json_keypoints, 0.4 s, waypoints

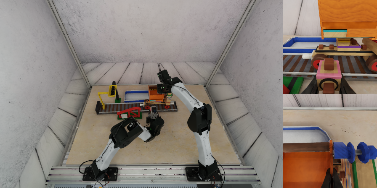R 524 -98 180, 57 3 -82, 5 -100 0, 4. L 397 -18 82, 99 6 -15, 6 -100 -1, 31. Camera -125 54 880, 66 1 -75, 0 -100 -1
{"right": {"points": [456.5, -101.5, 279.0, 523.8, -86.6, 180.1, 524.9, -110.2, 180.1]}, "left": {"points": [278.9, -26.0, 99.3, 398.9, -43.8, 81.2, 395.7, 7.2, 81.8]}}

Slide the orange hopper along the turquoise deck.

{"right": {"points": [453.9, -103.7, 281.9, 517.7, -90.6, 180.6, 518.7, -110.6, 180.6]}, "left": {"points": [293.1, -28.9, 104.9, 412.2, -33.2, 87.7, 411.3, -13.2, 87.8]}}
